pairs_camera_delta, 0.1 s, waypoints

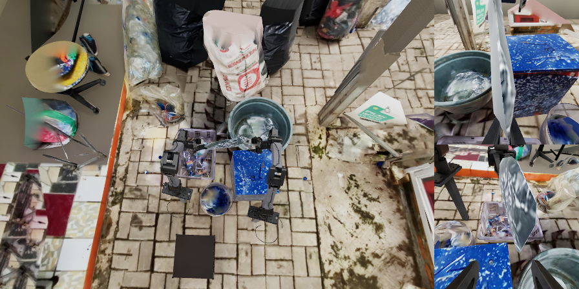R 214 9 1687, -88 5 47, 9 -96 27, 60. L -82 19 1753, 95 13 28, -2 94 -34, 11. Camera 1748, 0 -36 -93

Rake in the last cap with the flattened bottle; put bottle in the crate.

R: position x=-10 y=+6 z=-1 rotation rx=-2.7 ry=-3.3 rz=+0.1 grip=-1 | L: position x=+8 y=-1 z=-9 rotation rx=+1.2 ry=+3.6 rz=+1.2 grip=-11
